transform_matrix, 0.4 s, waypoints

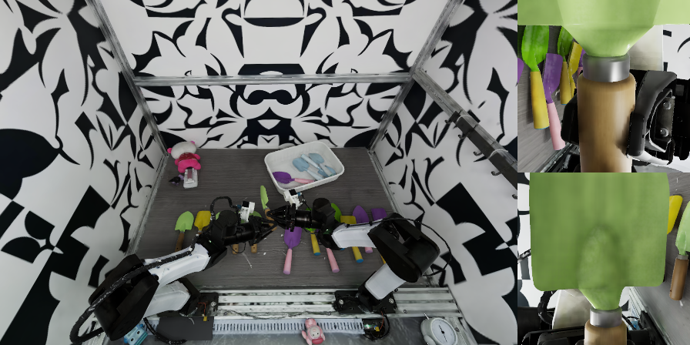R 253 19 170, 17 98 -8, 1 -8 -100, 23. L 212 11 170, 31 -92 -22, 8 -21 97, 23. Camera -120 64 884, 63 -1 -78, -1 -100 0
right matrix: 0.985 0.008 0.172 0.253 -0.171 -0.080 0.982 0.019 0.022 -0.997 -0.078 0.170; gripper: 0.023
left matrix: 0.946 0.077 0.314 0.212 0.323 -0.210 -0.923 0.011 -0.005 0.975 -0.223 0.170; gripper: 0.023

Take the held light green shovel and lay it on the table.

right matrix: 0.985 0.006 0.171 0.253 -0.170 -0.081 0.982 0.020 0.019 -0.997 -0.079 0.169; gripper: 0.040
left matrix: 0.946 0.076 0.314 0.212 0.323 -0.208 -0.923 0.011 -0.005 0.975 -0.221 0.170; gripper: 0.000
